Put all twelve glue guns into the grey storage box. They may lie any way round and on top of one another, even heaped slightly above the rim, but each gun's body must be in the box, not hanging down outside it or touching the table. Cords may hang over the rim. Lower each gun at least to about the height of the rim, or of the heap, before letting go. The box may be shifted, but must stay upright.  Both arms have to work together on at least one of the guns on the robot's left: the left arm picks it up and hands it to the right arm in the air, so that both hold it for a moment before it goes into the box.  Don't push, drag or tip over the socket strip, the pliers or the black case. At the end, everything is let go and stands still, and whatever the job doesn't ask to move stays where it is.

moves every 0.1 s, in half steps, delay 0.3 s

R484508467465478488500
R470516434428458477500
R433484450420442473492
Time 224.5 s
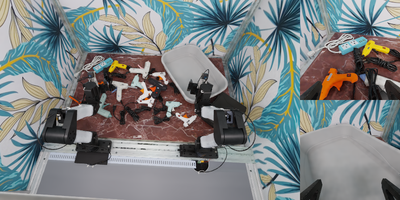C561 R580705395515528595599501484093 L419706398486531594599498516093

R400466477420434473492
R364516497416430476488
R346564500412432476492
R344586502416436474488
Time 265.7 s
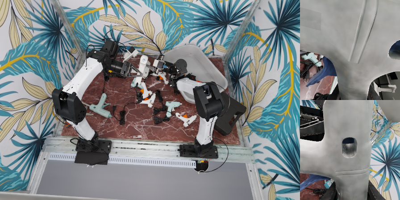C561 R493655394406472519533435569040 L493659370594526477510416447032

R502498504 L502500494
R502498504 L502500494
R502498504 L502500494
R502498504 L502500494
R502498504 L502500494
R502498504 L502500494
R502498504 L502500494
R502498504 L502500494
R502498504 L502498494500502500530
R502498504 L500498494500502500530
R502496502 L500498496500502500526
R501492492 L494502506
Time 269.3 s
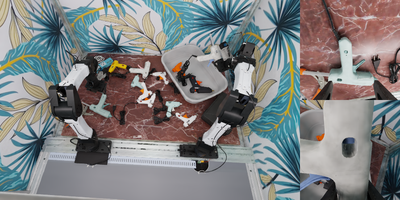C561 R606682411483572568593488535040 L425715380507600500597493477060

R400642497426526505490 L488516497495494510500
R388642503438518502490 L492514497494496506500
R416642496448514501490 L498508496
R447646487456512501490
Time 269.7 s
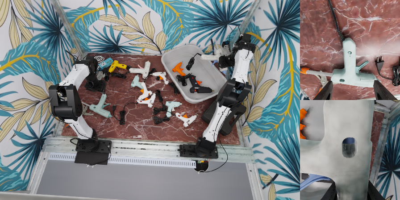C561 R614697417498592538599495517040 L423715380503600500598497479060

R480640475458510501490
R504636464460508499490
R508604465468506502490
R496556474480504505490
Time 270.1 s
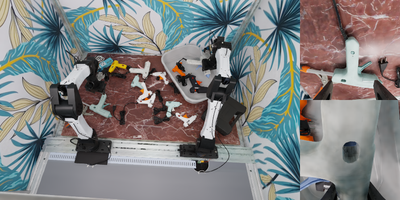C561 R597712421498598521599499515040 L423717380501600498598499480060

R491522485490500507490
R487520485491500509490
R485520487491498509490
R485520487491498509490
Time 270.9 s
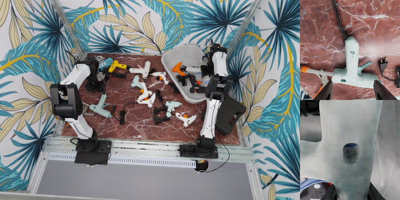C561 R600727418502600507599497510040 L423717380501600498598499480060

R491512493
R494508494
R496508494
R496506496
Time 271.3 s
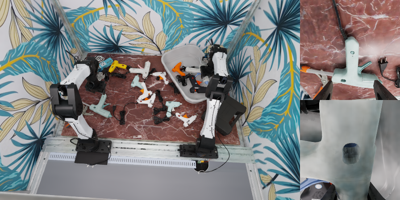C561 R600728417499600506600500510040 L423717380501600498598499480060

hold
hold
R500496502
R500496502
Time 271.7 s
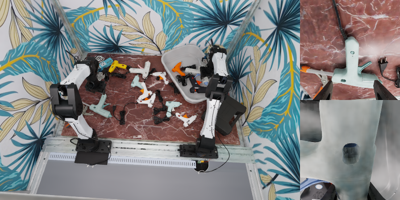C561 R599730416498600504600501510040 L423717380501600498598499480060

R502496502
R502496502
R502496502
R502496502
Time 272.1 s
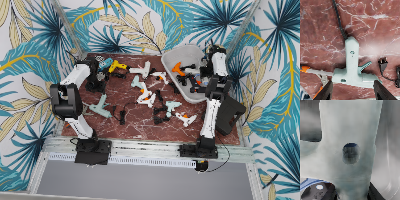C561 R598730416498600504599501510040 L423717380501600498598499480060

R502496502
R502496502
R502496502
R502496502502500500527 L505526508506498500500
R502496502502500500527 L509554515512496499500
R502498502502500500524 L509578511510496499500
R502498502 L509584515508494499500
L505576522508494499500
L503574522506496500500
L501570512502496500500
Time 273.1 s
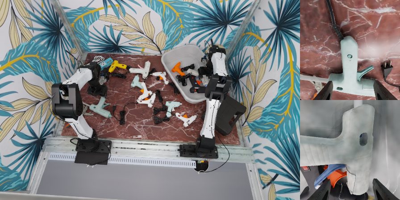C561 R599730416500600503599499511065 L424725377501600498598499480060

L500564506498498500500
L500546506
R498496500 L501530508
R498494502 L501518508
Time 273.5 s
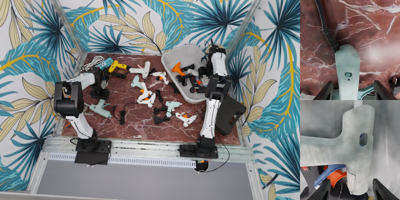C561 R599730416500600503599499511065 L424735377501600499598499481060

R500494502 L500514506
R500492502 L500514504
R500494502 L500512502
R500494502 L500508500
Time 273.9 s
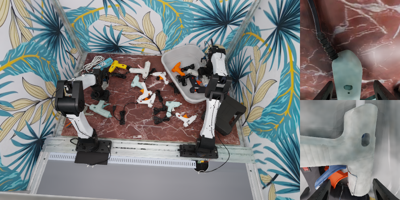C561 R598730416499600503599500511065 L424738378501600499598499481060

R500494502
R500494502
R500494502
R500494502
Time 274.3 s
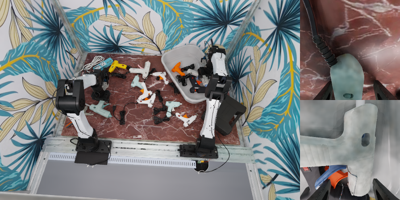C561 R598730416499600503599501511065 L424740378501600498598499482060

R500494502
R500494502
R500494502
R500494502
R500494502
R500494502
R500494502
R500494502
R500496502
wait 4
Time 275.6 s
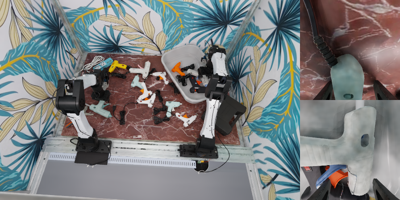C561 R598730417499600504599501511065 L424740378501600498598499482060

L500500500500500500460
L500500500500500500460
L500500500500500500460
L502500500500500500470
L500500500500500500470
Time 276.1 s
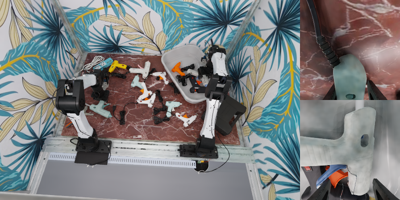C561 R598730417499600504599501511065 L424740378500600498598499482037

L500500500500500500470
R500466502508500499500 L501462484494500498490
R500432504516500499500 L502426466486500499490
R499382520536500500500 L508380471487500493490
R498350534550500501500 L515342483497498486490
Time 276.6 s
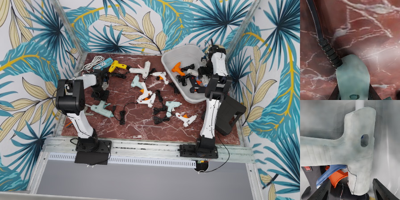C561 R598729417499600504599501511065 L424740378500600498598499482032

R478342528565500506500 L528320494508496473490
R457348517571498511500 L538316491512494463490
R421382481574492521500 L545316489515490449490
R398396477580486527500 L549316489518486439490
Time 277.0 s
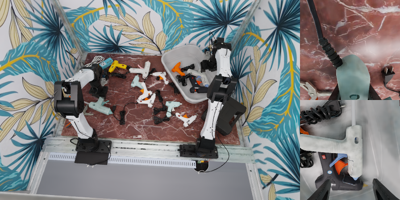C561 R598709419500597524599497511065 L425725378503600496598496482032

R374416468582480533500 L566316496521486428490
R362416473585474538500 L584314502525486420490
R360416473585470542500 L615330510518488413490
R364412469585466544500 L637346515510490407490
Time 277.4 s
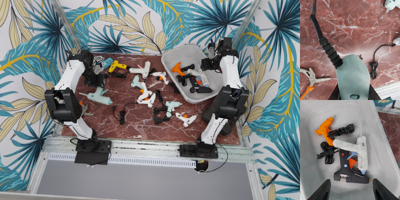C561 R587689409491584553599502513065 L431699381525597507596477486031

R363406463583462547500 L659376515494496406490
R363400457583458547500 L678400518480504407490
R364396449581452547500 L686424522464510410490
R366396439579448545500 L682438528452514413490
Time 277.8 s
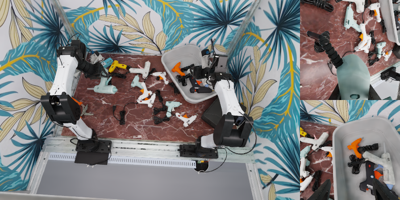C561 R566679397468555577595512530065 L444678384556581517583445490031

R367398429577444545505 L672440529449516421490
R368400421575442543505 L664436527447520427490
R372412416567442540500 L640436523458520439490
R376424414561442538500 L618440520466520448490
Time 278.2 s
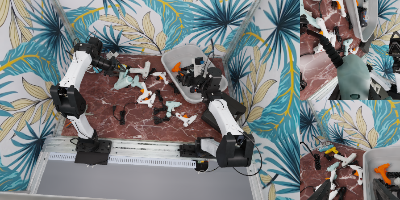C561 R545669387441517579581516556066 L472674387581558498558419503031

R391452431546448531500 L569442509479514461490
R404476446534456524500 L534440502490508469490
R446486466523472516500 L510442493496504474490
R475490480515486511500 L503442492499502478490
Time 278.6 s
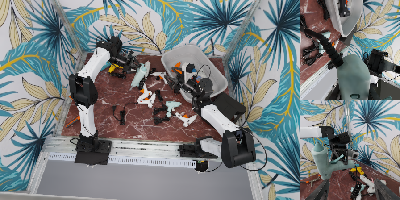C561 R523658375419483557556509582069 L494675392590538480542411518031

R497492490509496507500 L502446494501502480490
R500502496504498506500 L502446494503502480490
R500510500 L502450494505502482490
R498514502 L500454494505502484490
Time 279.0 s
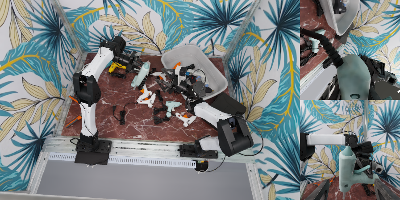C561 R513655369413472541542504591069 L496674392591534477539411522031

R498518504 L498462494505502488490
R498516504 L498470494505502492490
R500510502 L498480496504500496490
R500504502 L498490496
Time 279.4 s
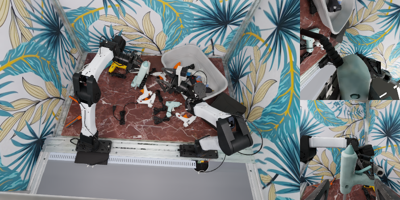C561 R513654369414469540541501591069 L497671392593528476534409523031

R500504502
R500504502 L500508500
L500512502
L500514502
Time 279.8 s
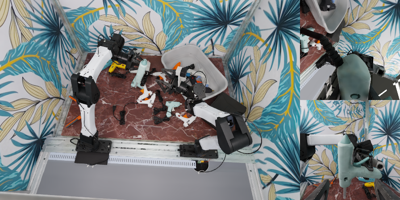C561 R513655369414469540541502591069 L497666391594525476530407520031

L500512502
L500512502
L500512502
L500510502
L500508502
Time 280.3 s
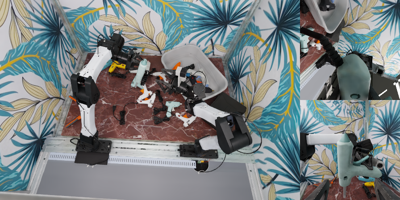C561 R513655369414469540541503591069 L497666391594525476530407520031

L500506502
L500506502
L500506502
L500506502
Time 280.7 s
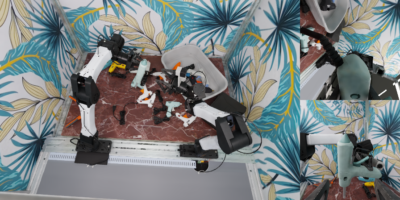C561 R513655369414469540541503591069 L497667391594525476530407521031

L500506502
L500506502
R467492512498494498500 L500506502
R433482522496484496500 L500506502
R400464531498476498500 L500506502
R388446532504474500500 L500504502
R405450522504478502500 L500504502
R425458517504482502500
R460474509504490500500
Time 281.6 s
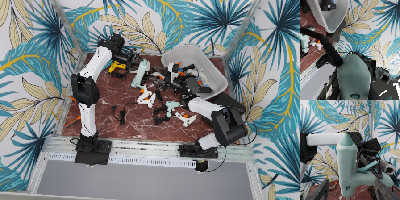C561 R502654372410471533533505594069 L497667391594526476531407521031

R480482503502494500500
R494488498
R496486496
R496486496504496500460
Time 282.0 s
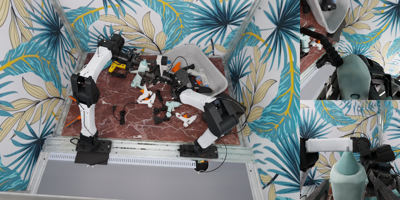C561 R491649375408470525525504597069 L497667391594526476531407521031

R496486496504496500460
R496486496504496500460
R500488502502500502461
R500488502504500502461 L504502498
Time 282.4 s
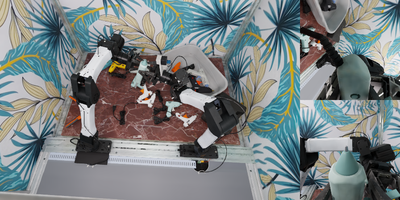C561 R490649375408470524524504597046 L497667391594526477531407521031

R502490502504502502461 L502502498
R502490500
R502490500
R502490500
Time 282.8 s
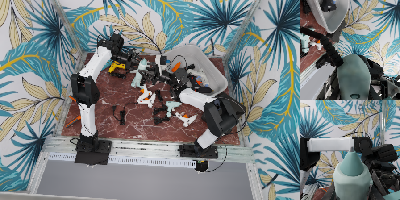C561 R490649375407471523523504597040 L496667392594525477530407522031

R502490500
R502490500
R502490500
R502492500
R502492500
R502492500
R502492500
R502492500
R502492500
R502492500
R504492500
R504492500
R504492500
R504492500
R504492500
R504492500
R502492500
R502492500
R502494500
R502494500 L502502500500500500530
R502494500 L502502500500500500530
R502494498 L502502500500500500526
R499502492 L496502504
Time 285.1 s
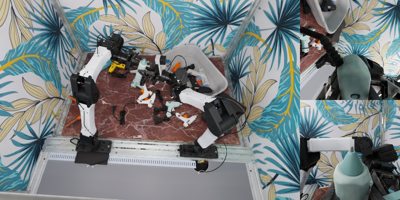C561 R490649375407471523523504597040 L496667392594525477530407521033

R497506490500494498490 L493502509
R497508490500494498490 L493502509
R532532494491506493490 L459500513502490504500
R564558498485518485490 L421500519505482510500
